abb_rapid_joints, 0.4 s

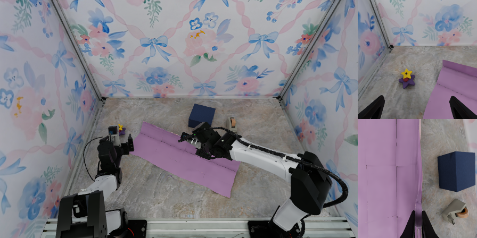R joints 48 97 72 -33 18 -29, 324 -25 134, 57 16 -81, 80 -37 48, 9. L joints 9 70 17 37 4 4, 357 352 142, 96 9 -27, 8 -100 -4, 92. Camera -123 75 874, 63 0 -78, 1 -100 0
T_ROB_R: MoveAbsJ [47.5,96.9,71.6,-32.5,17.8,-28.5], vmax, fine, tool0;
T_ROB_R: g_MoveTo 8.5;
T_ROB_L: MoveAbsJ [9.1,70.1,17.4,37.3,4.1,3.5], vmax, fine, tool0;
T_ROB_L: g_MoveTo 91.6;

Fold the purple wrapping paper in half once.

T_ROB_R: MoveAbsJ [62.3,95.0,68.6,-35.0,35.3,-16.0], vmax, fine, tool0;
T_ROB_R: g_MoveTo 0.0;
